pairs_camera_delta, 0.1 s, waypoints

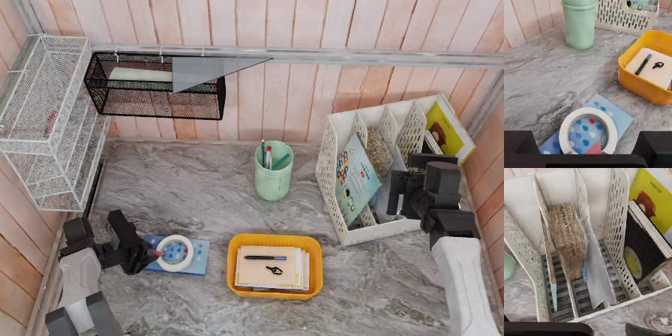R 361 84 1032, 6 -25 97, 100 6 -4, 74. L -255 213 1120, 72 -14 68, 58 66 -48, 31. Camera 1134, 0 -57 -82

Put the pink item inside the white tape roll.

R: position x=+0 y=+0 z=+0 rotation rx=-0.1 ry=+0.0 rz=+0.0 | L: position x=+10 y=+2 z=+11 rotation rx=+0.1 ry=+0.1 rz=+0.2 grip=-31
